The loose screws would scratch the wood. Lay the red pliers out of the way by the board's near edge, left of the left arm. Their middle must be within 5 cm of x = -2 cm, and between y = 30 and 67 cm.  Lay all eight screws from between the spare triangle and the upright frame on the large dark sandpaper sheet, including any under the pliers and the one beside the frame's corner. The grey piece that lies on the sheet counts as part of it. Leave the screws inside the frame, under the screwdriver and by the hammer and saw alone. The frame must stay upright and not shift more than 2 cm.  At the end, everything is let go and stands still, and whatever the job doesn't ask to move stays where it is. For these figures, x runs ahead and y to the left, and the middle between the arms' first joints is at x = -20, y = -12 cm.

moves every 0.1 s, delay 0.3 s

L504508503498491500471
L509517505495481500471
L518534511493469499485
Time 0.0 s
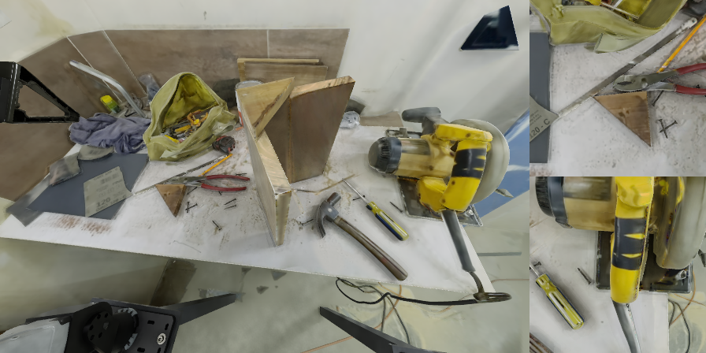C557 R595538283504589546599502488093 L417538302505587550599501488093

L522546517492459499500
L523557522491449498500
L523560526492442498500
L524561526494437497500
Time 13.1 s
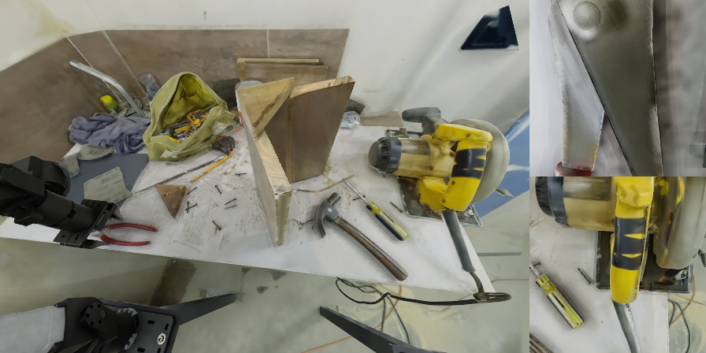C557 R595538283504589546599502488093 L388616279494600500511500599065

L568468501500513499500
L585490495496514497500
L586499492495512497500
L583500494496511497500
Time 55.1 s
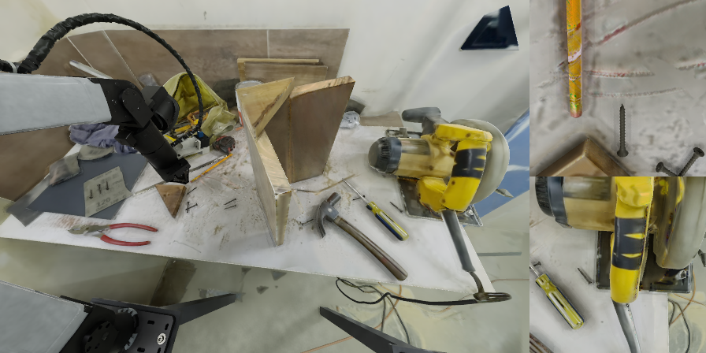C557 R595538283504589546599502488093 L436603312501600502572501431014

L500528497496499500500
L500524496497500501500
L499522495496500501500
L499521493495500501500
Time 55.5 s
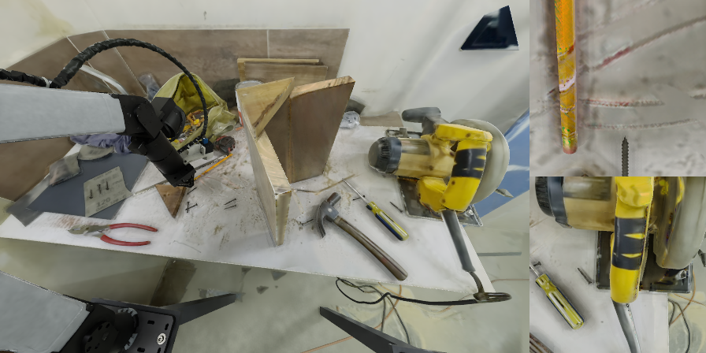C557 R595538283504589546599502488093 L436609313501600502573501431014

L499519492495500501500
L499518491495500501500
L498517491495500501500
L498516490495500501500
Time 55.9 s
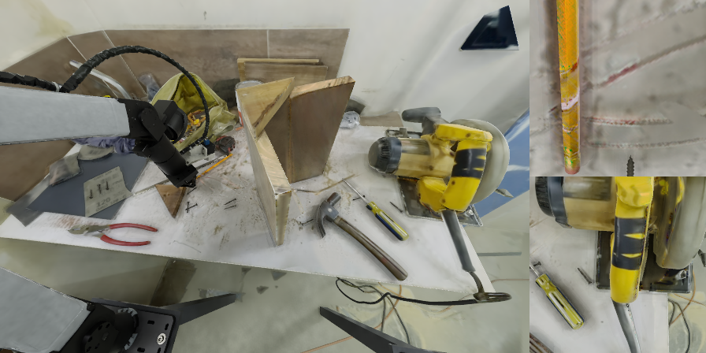C557 R595538283504589546599502488093 L436611314501600504572502431014

L499516491495500501500
L498515490494500501500
L499513492495500501500
L499508495497500501500
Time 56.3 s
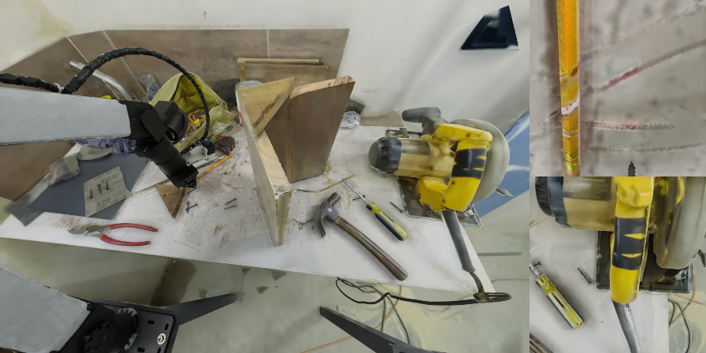C557 R595538283504589546599502488093 L437612314501600504572502431014

L499503497
hold
hold
L500500500500500500485
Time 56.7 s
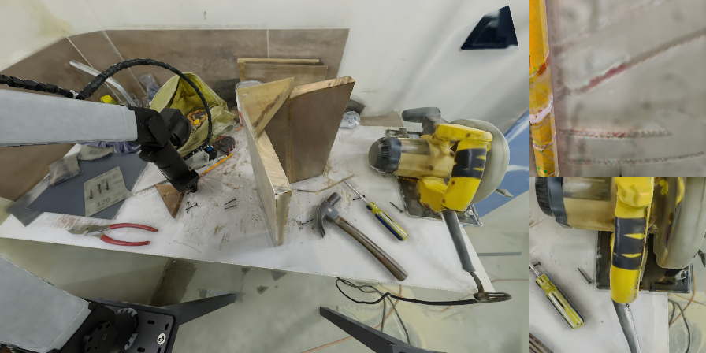C557 R595538283504589546599502488093 L436616312500600499572499431014

L500500500500500500485
hold
hold
hold
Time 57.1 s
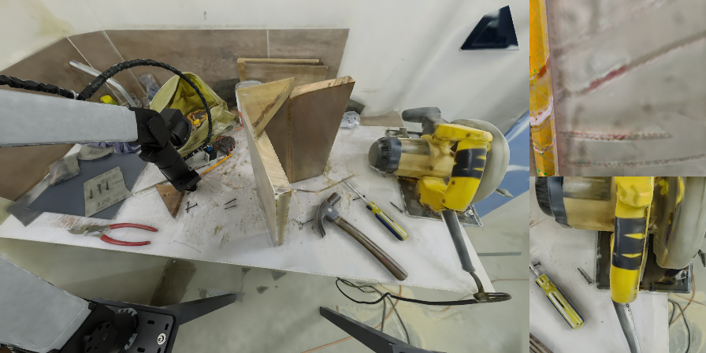C557 R595538283504589546599502488093 L436616312500600500572500431003

hold
L500492500
L499484500
L497471499
L495457500
L494454502
L492457500
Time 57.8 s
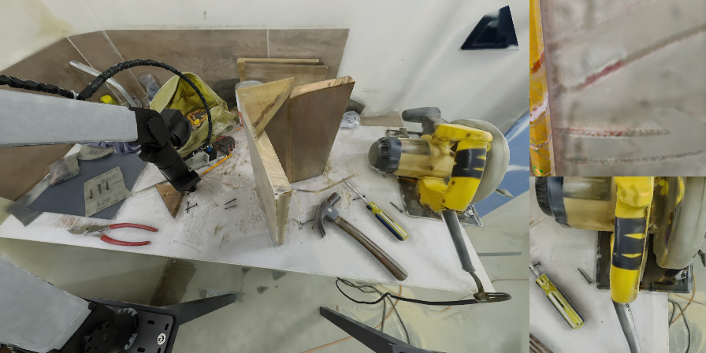C557 R595538283504589546599502488093 L436616311500600498572499431002

L493470498
L493481497
L494486500
L495486503
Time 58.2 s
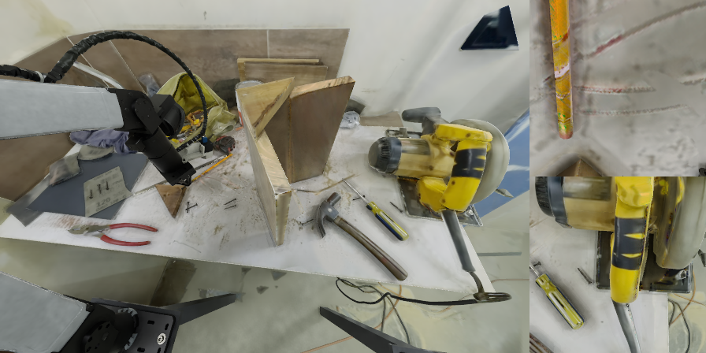C557 R595538283504589546599502488093 L436606311500600499572499431002

L496486504
L496486505
L497487505503500499498
L498490503
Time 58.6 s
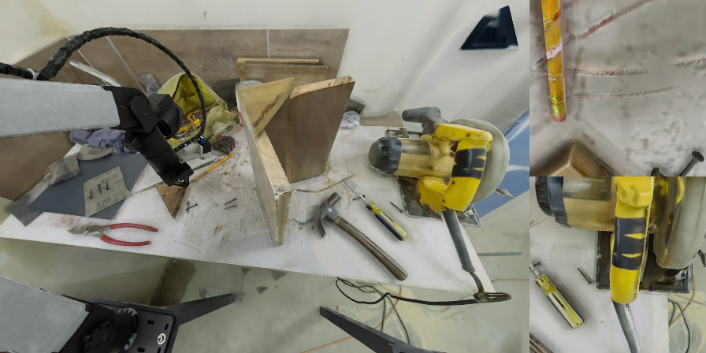C557 R595538283504589546599502488093 L435606310500600497572498431002

L499495501
hold
hold
hold
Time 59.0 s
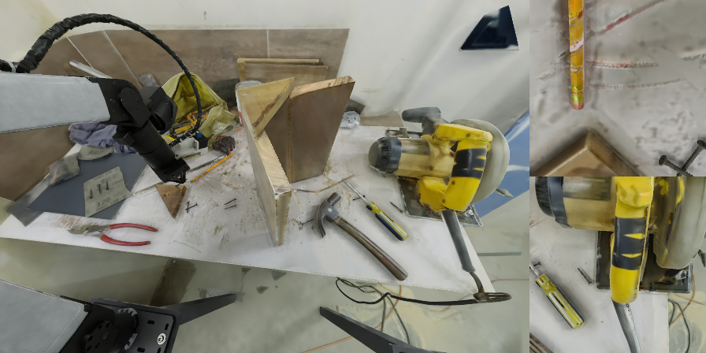C557 R595538283504589546599502488093 L434602311500600500572500431002

hold
L489500497
L478499493
L456497485
L440496476
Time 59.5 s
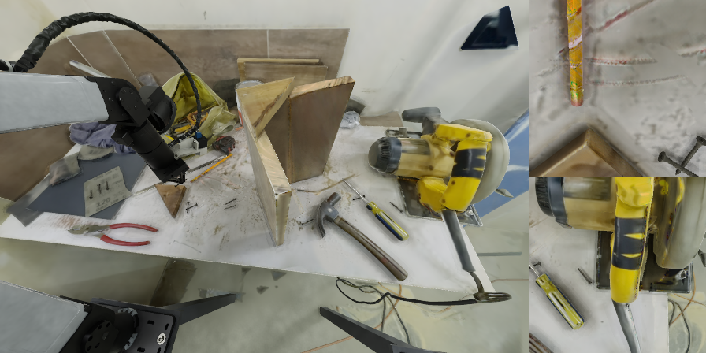C557 R595538283504589546599502488093 L434602311500600499572499431002

L432498478499497500498
L432499483498493500498
L439503492498483500498
L443504498497474499498
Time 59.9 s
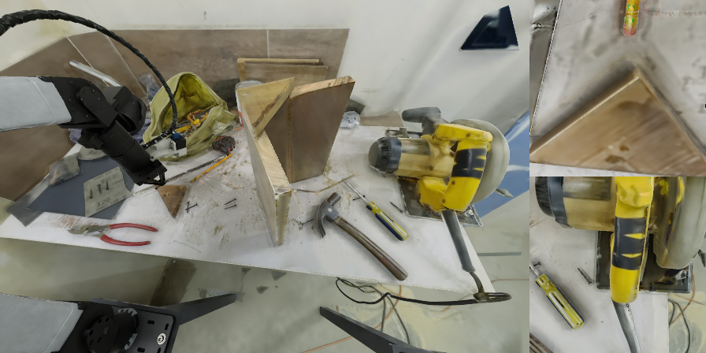C557 R595538283504589546599502488093 L419599308500600501576501435002

L447505510498464499498
L447508517498455498498
L451512522497449498498
L453513526497445497498
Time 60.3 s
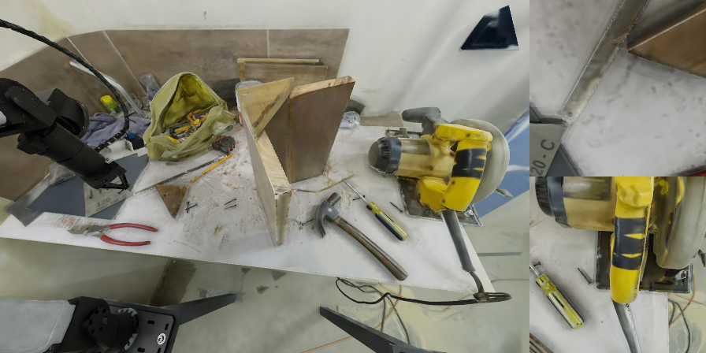C557 R595538283504589546599502488093 L396597306499600502588502452002

L458517529497445497498
L461522528497445497498
L474531518496450496498
L484538509496455496498
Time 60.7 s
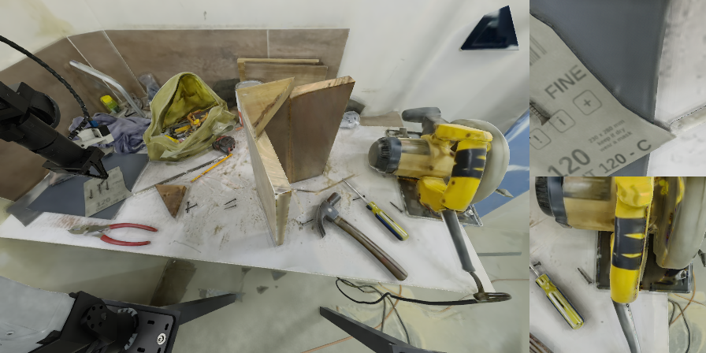C557 R595538283504589546599502488093 L378598314498600504600502499002

L496539501496468496498
L499537501497480498498
L501532502499489499498
L502530500498493498498
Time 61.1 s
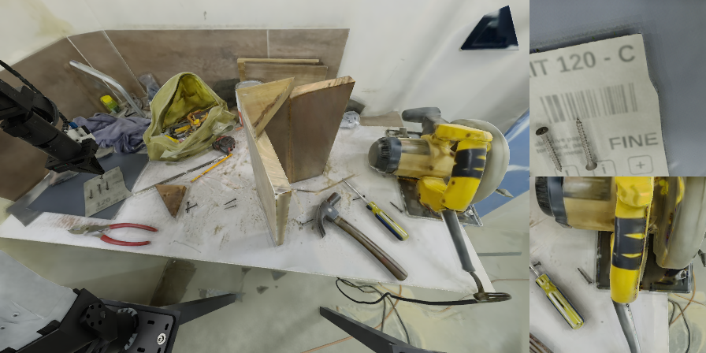C557 R595538283504589546599502488093 L368604320499600501590500543002

L503527499498496498498
L503523499498497498498
L503521497497498498498
L504519497497498498498
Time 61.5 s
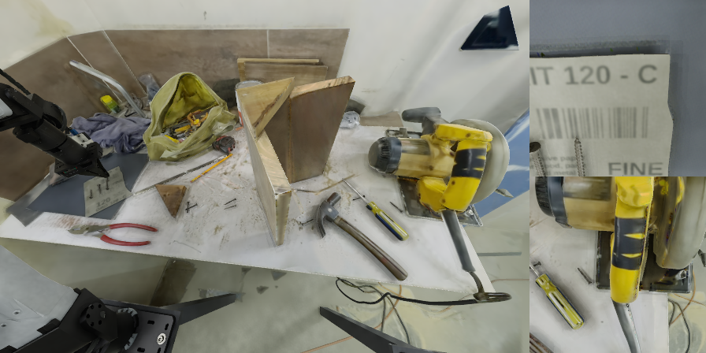C557 R595538283504589546599502488093 L368608321499600501585500553002

L504519497497498498498
L504519497497498497498
L504517497497498498498
L503511498
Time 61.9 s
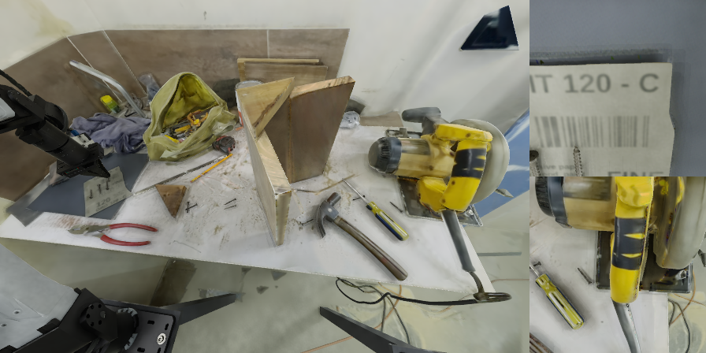C557 R595538283504589546599502488093 L368609321499600502584500554002

L502504499
hold
hold
L500498500
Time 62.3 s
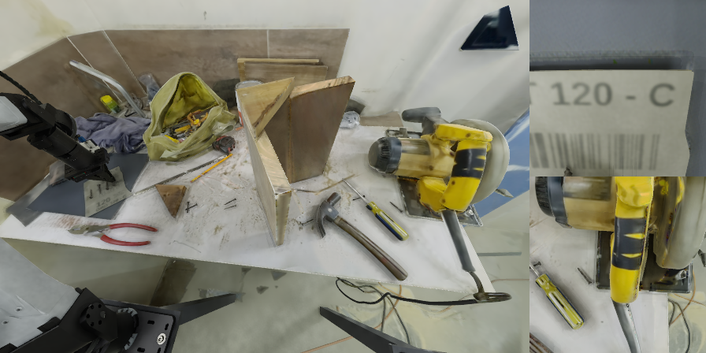C557 R595538283504589546599502488093 L368614320500600499583500556002

L500498500
L500498500
hold
L500498500
L500498500
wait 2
L500498500500501500514
L500498500500501500510
L500498500500501500507
hold
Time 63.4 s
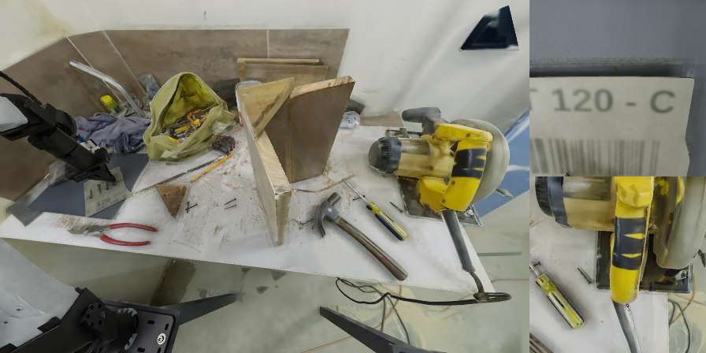C557 R595538283504589546599502488093 L368614321500600500583500556003

hold
hold
hold
L500491501
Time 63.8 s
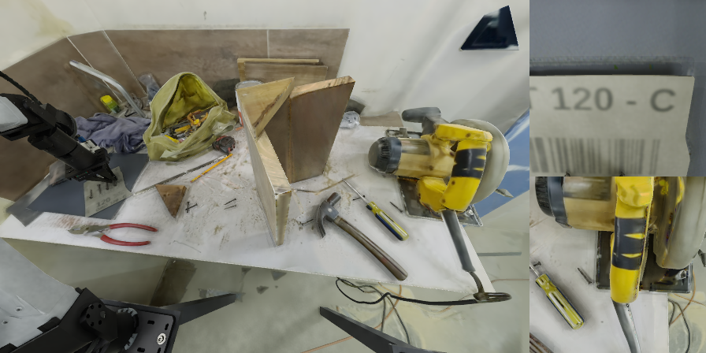C557 R595538283504589546599502488093 L368614320500600499583500556012

L499483501
L507466498502501501500
L515452495504502502500
L537457484506504503500
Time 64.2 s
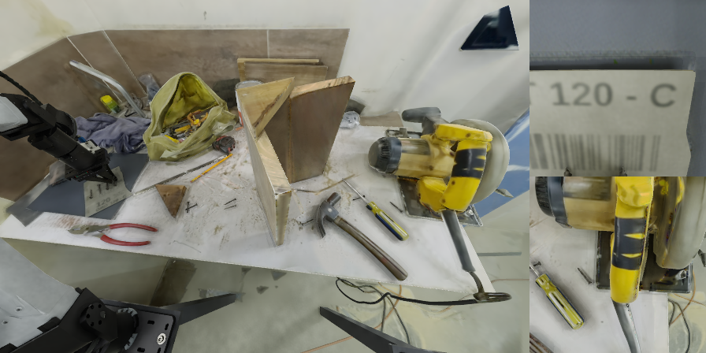C557 R595538283504589546599502488093 L368613320501600498583500556012

L558470476507506504500
L572489469507508504500
L571499475510508505500
L565501480513507506500
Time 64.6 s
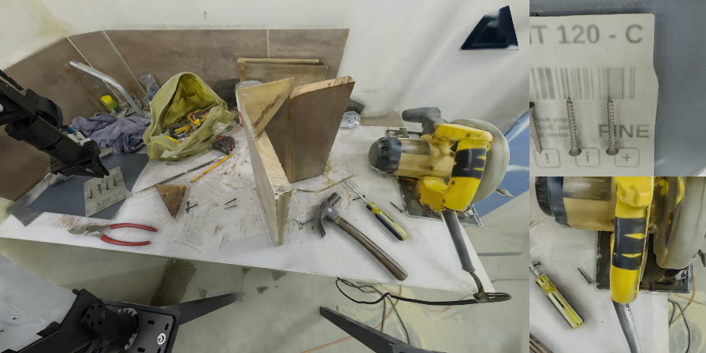C557 R595538283504589546599502488093 L374602317499600502585500553012

L562499483516506507500
L561498484517505507500
L561499484517505506500
L559500484516504506500
